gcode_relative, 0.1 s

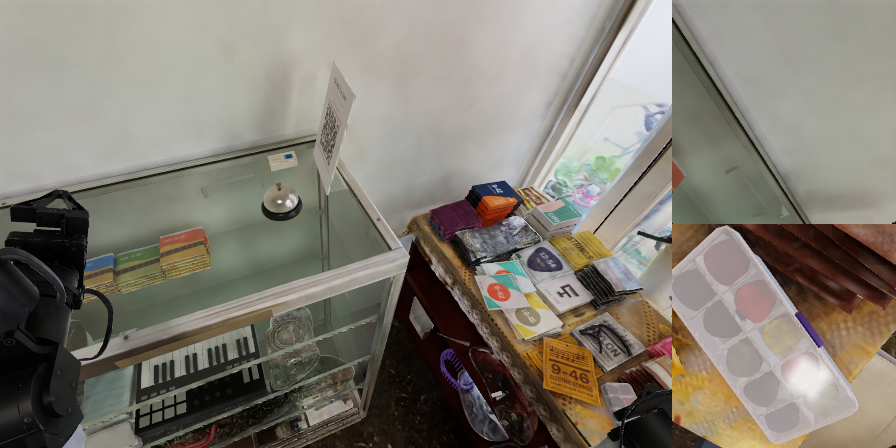R 84 -591 95, 16 0 -99, -64 -76 -10, 94. L 236 407 541, 92 38 -11, 26 -39 88, 95. Camera -70 59 862, 69 -2 -73, -3 -100 0

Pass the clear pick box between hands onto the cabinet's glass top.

T1 G91 G1 X0.0 Y-0.2 Z0.3 A1.9 B0.1 C-10.8 S94.6
